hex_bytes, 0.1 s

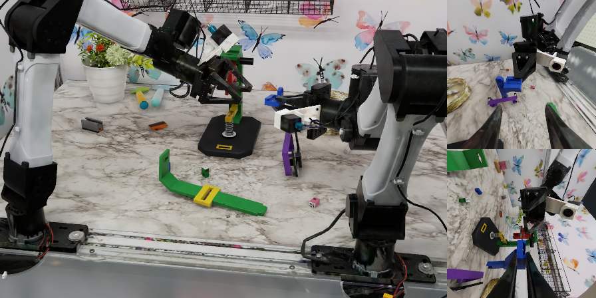R 118 435 984, -81 6 58, 2 -99 13, 14. L 36 420 1011, 89 29 -35, -37 0 -93, 61. Camera 617, 0 48 88, 100 0 0

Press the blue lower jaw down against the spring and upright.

82080C81A7E28467D0FFF800800800800800800572
